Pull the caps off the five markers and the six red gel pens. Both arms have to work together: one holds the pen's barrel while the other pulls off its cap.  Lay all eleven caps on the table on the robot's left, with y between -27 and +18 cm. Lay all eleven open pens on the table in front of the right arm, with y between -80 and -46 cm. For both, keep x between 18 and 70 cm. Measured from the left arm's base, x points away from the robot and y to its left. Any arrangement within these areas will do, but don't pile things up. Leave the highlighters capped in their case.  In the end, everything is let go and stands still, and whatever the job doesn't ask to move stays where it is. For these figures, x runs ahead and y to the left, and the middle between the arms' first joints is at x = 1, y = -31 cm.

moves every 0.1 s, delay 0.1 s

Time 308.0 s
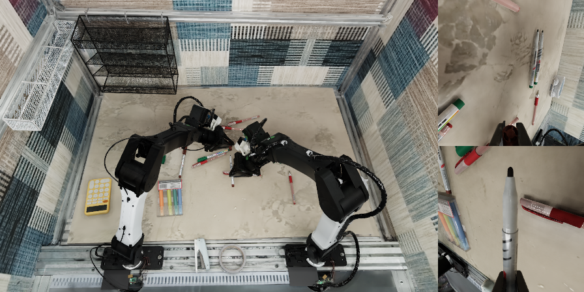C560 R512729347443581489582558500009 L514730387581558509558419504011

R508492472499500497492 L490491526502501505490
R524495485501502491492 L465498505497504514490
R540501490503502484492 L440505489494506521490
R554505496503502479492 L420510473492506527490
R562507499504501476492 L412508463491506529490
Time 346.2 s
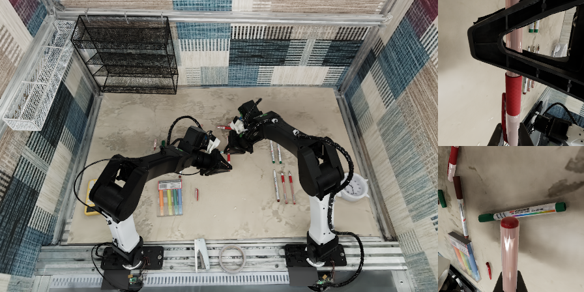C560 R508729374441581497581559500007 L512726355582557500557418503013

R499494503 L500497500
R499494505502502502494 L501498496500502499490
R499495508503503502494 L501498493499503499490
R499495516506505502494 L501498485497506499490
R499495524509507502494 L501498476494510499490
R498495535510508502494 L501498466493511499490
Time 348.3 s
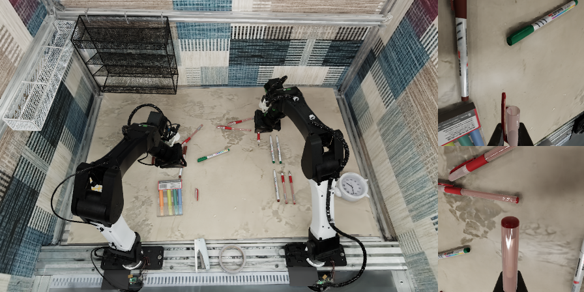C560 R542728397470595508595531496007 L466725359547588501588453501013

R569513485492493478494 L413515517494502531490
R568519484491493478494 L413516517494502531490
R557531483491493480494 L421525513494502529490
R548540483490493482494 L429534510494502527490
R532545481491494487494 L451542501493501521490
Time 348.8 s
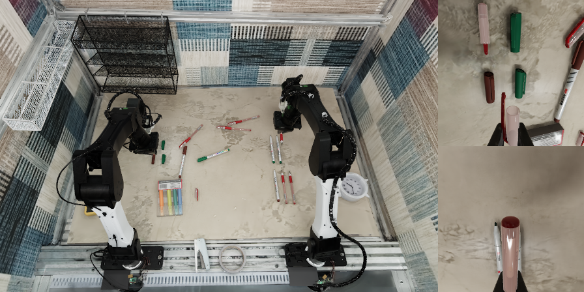C560 R565731397491599505599509496007 L437729373515599504599485501013

R519545485492494491494 L469545497494501515490
R511534488494494495494 L482536495496501509490
R507524491496495497494 L488530491495500505490
R506516490496495497494 L491520491495499504490
R507512488496495497494 L492514490495499503490
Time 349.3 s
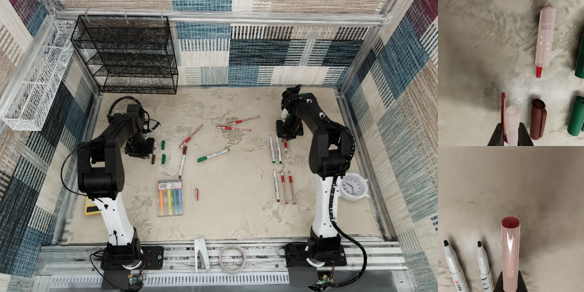C560 R570742396498600501600502496007 L429741375503600503600497499013

R507510486495495497494 L493511488494498503490
R506510485494495497494 L494511486493498502490
R506509484494495498494 L494511485493498502490
R506508484494496498494 L494511485493498502490
R505507486494496498494 L495510485493498502490
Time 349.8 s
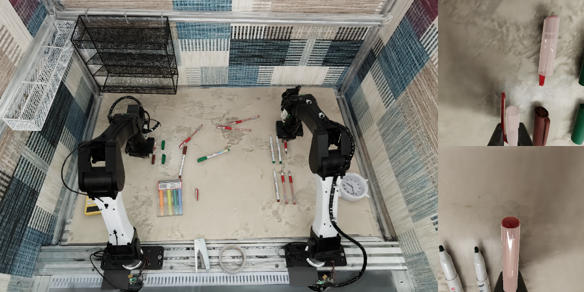C560 R571744395499600501600501498007 L428742376502600504600498498013

R504502492497498499494 L495506489495499501490
R503500495 L496502494497499501490
R502500496 L498500496
R500499496
R500498498
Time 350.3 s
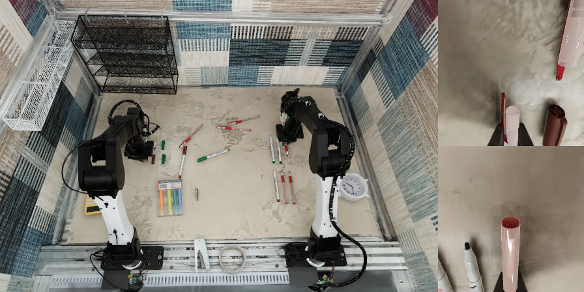C560 R571745393500600498600500501007 L427744373500600499600500499013

R500498499
R500498500
R500498500
hold
R499498501
R499498501
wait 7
R500498501500500500518 L500500501500500499517
R500498501500500500518 L500500501500500499517
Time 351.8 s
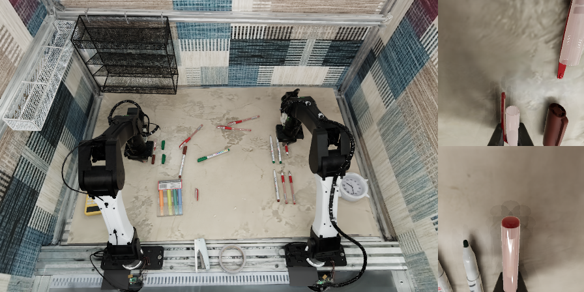C560 R571745393500600497600500501008 L427744373500600499600500500014

R500498501500500500514 L500499501501500500514
R500498502
R500498502
R500499503
R500499502
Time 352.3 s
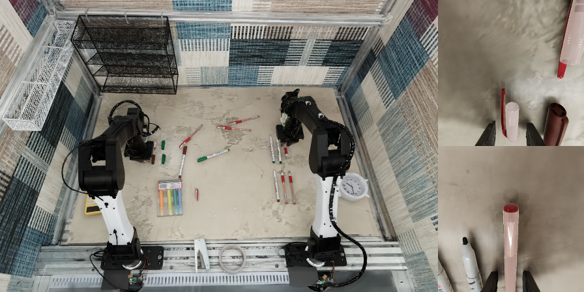C560 R571745392500600496600500501023 L427744373500600499600500500028

hold
R499476504505500500500 L500488501
R499452507510500501500 L500477501
R499419509516500502500 L500462501
R500394509521500502500 L500448504
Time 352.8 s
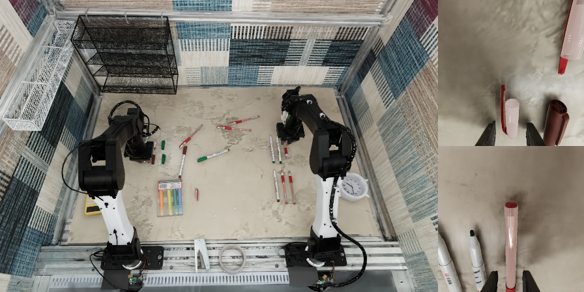C560 R571739393500600500600500501023 L427743372500600497600500500028

R499402504516500502500 L514445505503501500500
R499424496508500502500 L528450501502502500500
R483459479497500506508 L552470497500514500500
R466483464489499510508 L570486495499525500500
R450501454486499517510 L578497497499537500500
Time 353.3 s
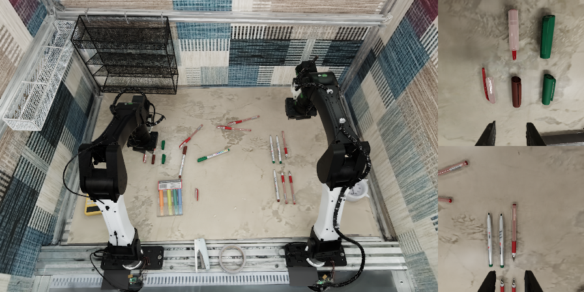C560 R570704396496598520600504501029 L437730374500600499600500492028

R437504452488498522507 L578501501500544500500
R434506453489498525509 L575506505500548500500
R433507460491499527506 L573511505500551500500
R439508471493499528500 L563511504499552500500
R445508477494499528500 L555508504500553500500
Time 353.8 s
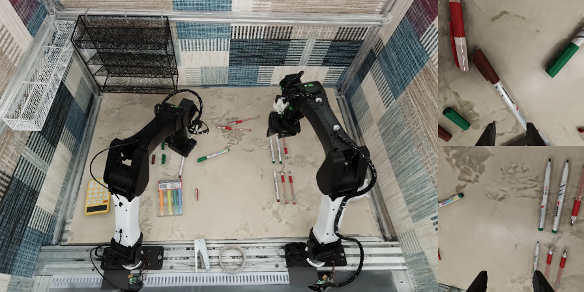C560 R549707377473596503596527501041 L470732373500600499579499438028

R457503486496499525500 L537504504500544500500
R467499492498498521500 L524502503500536500500
R477496498501498515500 L510501501499523501500
R484496499502498510500 L503500502499514501500
R489497499502499507500 L501500501499508501500
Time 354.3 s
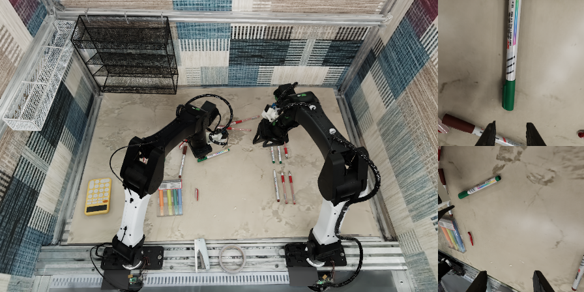C560 R537710372452588496588548498041 L483734374501600500543499410028

R491498499501499505500 L500500502499505501500
R493499498501499504500 L501500502500503501500
R493500498501498503500 L501501502
R494500498501499503500
R496499499
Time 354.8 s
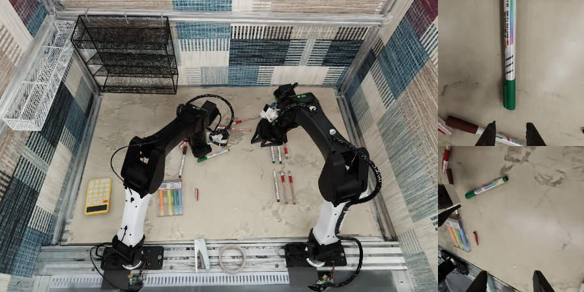C560 R535709372449586497586551499041 L483734374500600499539500408028

R498499500
hold
hold
hold
hold
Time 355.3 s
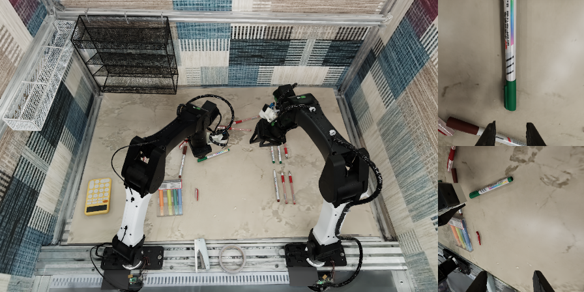C560 R534709372447585498585553500041 L483734374499600499538500408028

L500505501
L500512501
L499521502
L499529501
L498530500
L499527500
L500519501
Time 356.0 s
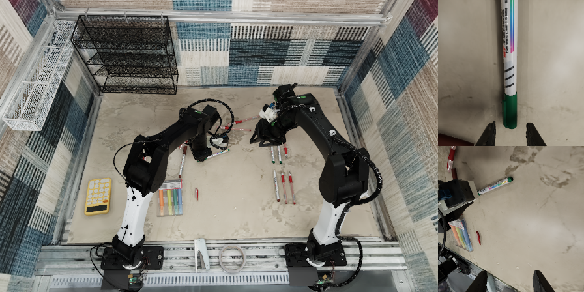C560 R534709372447585498585553499042 L483741374499600498538499408028

L501514502
L500511501
L499511500
L498510498
L498509497
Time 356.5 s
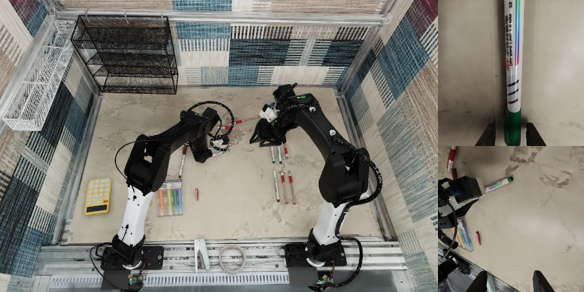C560 R534709372447585498585553499042 L484744375500600500538500408028

L498507497
L498507497
L498506497
L498506497
L498505498
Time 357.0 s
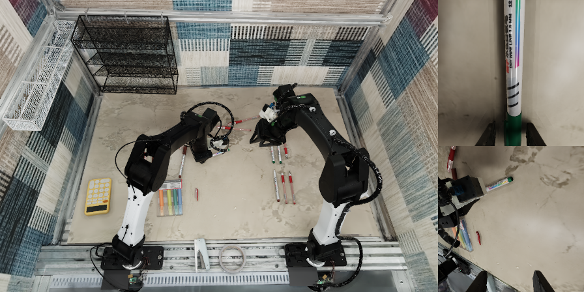C560 R534709372447585498585553499042 L484745375500600500538500408028

L498503499
hold
hold
L500501499499500500472
L500501498499500500472
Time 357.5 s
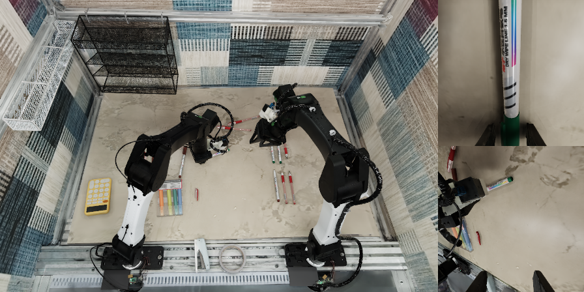C560 R534709372447585498585553499042 L484745375500600500538500407021

L500501498498500500489
L500501498498500500488
L500489498499500500488
L500476498
L501460500500500499490
L503445503502500498490
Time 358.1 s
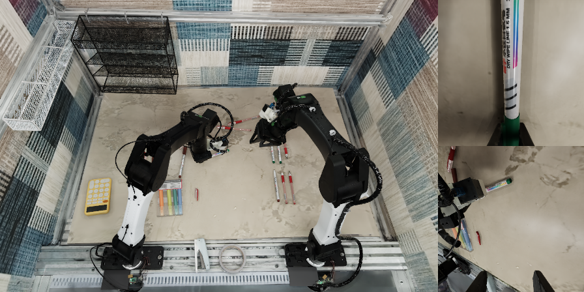C560 R534709372447585498585553499042 L483744374498600498538499407013

L505446501503500497490
L505451496502500498490
L512460488498495496490
L519463484494489494490
L529469479488478489490
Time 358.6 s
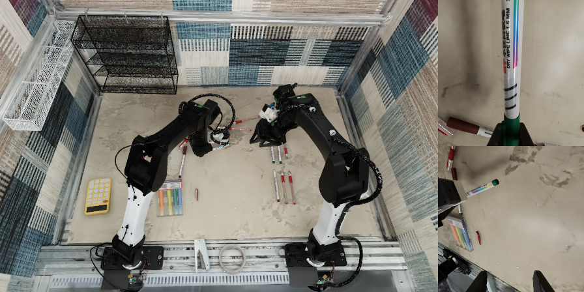C560 R534709371447585497585553499042 L484732374499600496539497408013

L533478475481469485490
L533490471475463481490
L533496470472460478490
R492499504500500501500 L536496471474458474490
R485497507500500503500 L537493476477457471490
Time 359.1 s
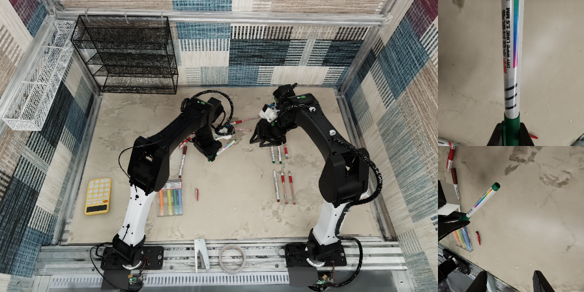C560 R534709372447585498585553499042 L495729365520595476565469431013

R465503513500499506500 L540482484484456467490
R448508519500499509500 L546470493492455463490
R445522518500499509500 L546464502498456460490
R451530515500500508500 L545464509501457459490
R466526512501501506500 L540465516504465463490
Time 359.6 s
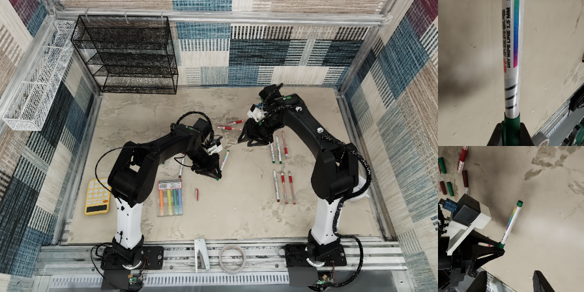C560 R522712374444583496583556500042 L502735350558578475577438485013

R476522510501501505500 L535463522507472467490
R484515509501501504500 L530460525509482475490
R488510508501500504500 L524459523510490481490
R490508506500500503500 L518460519510495486490
R491508505 L513466512508498489490
